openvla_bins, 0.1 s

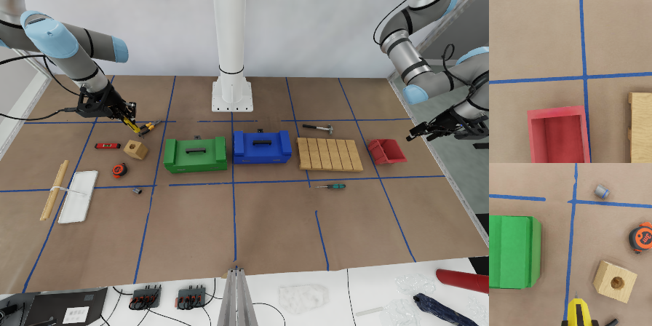R -463 -167 653, -5 41 91, -99 8 -10, 25. L 759 -101 714, -1 45 89, -100 -1 -1, 88. Camera 807, 5 -42 -91

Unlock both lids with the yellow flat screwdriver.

119 133 135 128 128 128 1 128 128 128 128 128 128 255
